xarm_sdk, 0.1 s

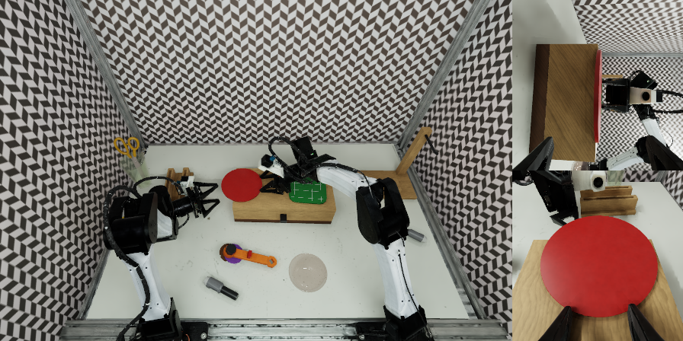R 449 44 112, 4 85 -53, 100 -3 3, 51. L 408 210 106, 47 -88 -7, 2 -7 100, 87. Camera -119 57 879, 63 1 -77, 0 -100 -2
right.set_servo_cartesian([449.3, 44.1, 111.7, 176.4, -58.2, 91.3])
right.set_gripper_position(458)
left.set_servo_cartesian([408.1, 210.5, 106.0, 94.0, -0.7, 27.8])
left.set_gripper_position(782)

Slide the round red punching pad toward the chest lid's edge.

right.set_servo_cartesian([444.9, 42.9, 99.9, 179.2, -56.8, 88.9])
right.set_gripper_position(450)
left.set_servo_cartesian([401.1, 213.1, 108.3, 93.1, -1.3, 26.3])
left.set_gripper_position(788)
